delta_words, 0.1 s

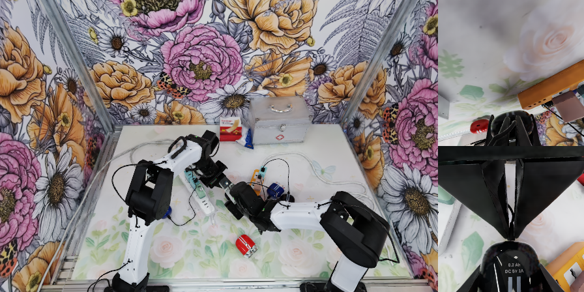R 56 827 452, -31 66 68, 73 -29 62, 57. L 21 817 488, 53 83 -19, 73 -33 61, 7. Camera 881, 0 76 65, 100 0 0

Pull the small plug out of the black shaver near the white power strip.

R right 5 up 3 near 6 tipaway 1 tipleft 1 close 41 L left 12 away 16 tipaway 1 close 7
